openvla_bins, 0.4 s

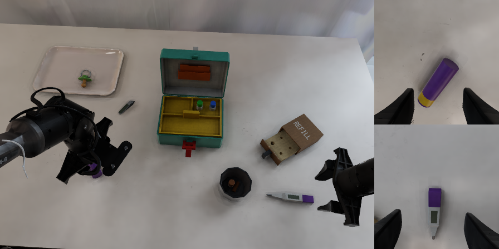R 318 159 633, -24 45 86, -14 86 -49, 66. L -227 84 656, -13 42 90, -48 77 -43, 49. Camera 693, 1 -50 -87

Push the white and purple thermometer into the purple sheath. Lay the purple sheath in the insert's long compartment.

127 128 128 128 128 129 167 125 134 129 131 142 166 127
